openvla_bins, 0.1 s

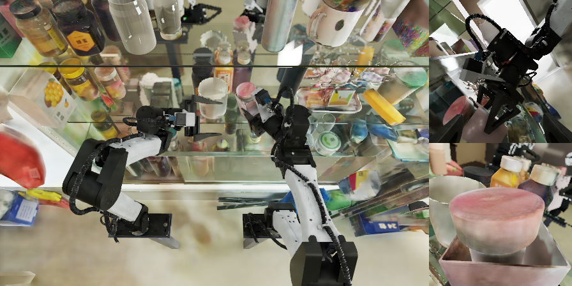R 118 -119 736, -50 -65 58, 81 -58 5, 61. L 10 -68 658, 98 5 -21, -2 99 12, 82. Camera 951, 0 -47 -88

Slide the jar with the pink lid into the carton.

128 127 132 128 125 142 161 128 128 128 128 128 128 225
